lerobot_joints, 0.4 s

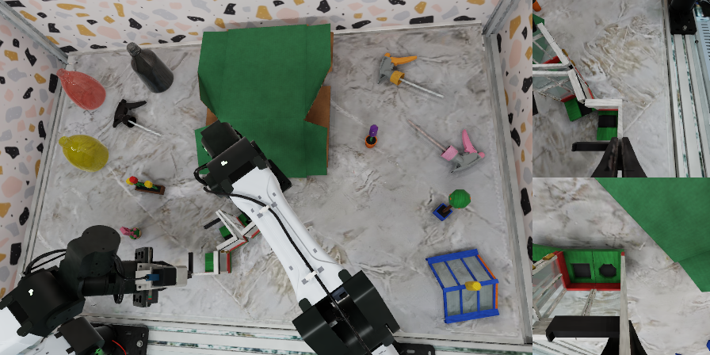R joints 37 113 101 -78 2 -5, 306 -82 124, 5 -2 -100, 66 -75 5, 5. L joints -38 59 40 -35 31 38, 150 72 144, 8 -72 -69, -100 -7 -4, 5. Camera 146 -210 844, 27 18 -95, 4 -98 -17
{"right_j1.pos": 37.0, "right_j2.pos": 112.5, "right_j3.pos": 101.2, "right_j4.pos": -77.5, "right_j5.pos": 2.3, "right_j6.pos": -4.5, "right_grip.pos": 5, "left_j1.pos": -38.3, "left_j2.pos": 59.0, "left_j3.pos": 39.7, "left_j4.pos": -34.9, "left_j5.pos": 30.9, "left_j6.pos": 38.0, "left_grip.pos": 5}

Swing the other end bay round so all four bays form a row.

{"right_j1.pos": 38.3, "right_j2.pos": 117.6, "right_j3.pos": 107.7, "right_j4.pos": -80.2, "right_j5.pos": 0.3, "right_j6.pos": -16.2, "right_grip.pos": 0, "left_j1.pos": -30.4, "left_j2.pos": 78.7, "left_j3.pos": 55.0, "left_j4.pos": -54.4, "left_j5.pos": 46.8, "left_j6.pos": 74.0, "left_grip.pos": 0}
